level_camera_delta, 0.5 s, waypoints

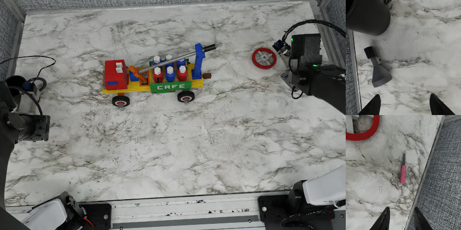R 396 702 435, 46 72 53, 64 -68 37, 31. L -401 699 252, -22 92 34, 97 23 1, 61. Camera 790, -1 93 38, 100 1 0

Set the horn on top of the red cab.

R534534519496496497501 L471507489514473509499
